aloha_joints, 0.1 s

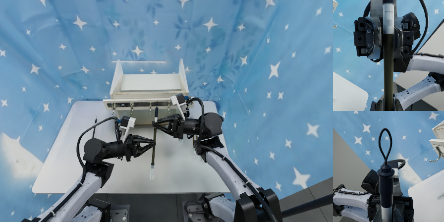R joints 13 65 42 47 -72 61, 226 -11 375, 4 99 13, 80 4 -59, 11. L joints -18 55 26 50 68 -56, 184 7 318, 7 -99 14, -80 3 60, 11. Camera -120 -27 849, 65 -4 -76, -5 -100 1
[-0.308, 0.963, 0.445, 0.877, 1.179, -0.981, 0.12, 0.231, 1.140, 0.740, 0.828, -1.261, 1.062, 0.12]

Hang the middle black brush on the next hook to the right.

[-0.309, 0.963, 0.446, 0.876, 1.182, -0.979, 0.00, 0.228, 1.147, 0.732, 0.866, -1.269, 1.097, 0.00]
